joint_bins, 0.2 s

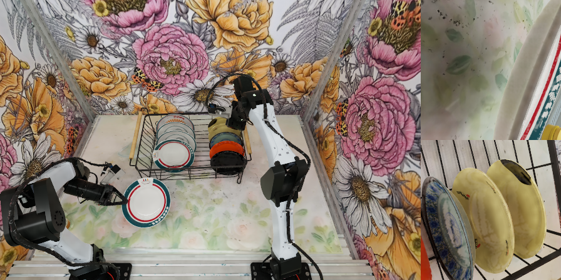R joints 15 125 139 -73 -8 -64, 494 -148 236, 45 26 -86, 89 -20 41, 30. L joints 20 95 56 -78 48 51, 220 249 100, -4 -80 -60, -31 -56 77, 3. Camera -128 -66 882, 63 0 -77, 0 -100 0

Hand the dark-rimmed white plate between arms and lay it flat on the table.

128 128 129 128 128 128 83 130 147 131 133 121 124 0
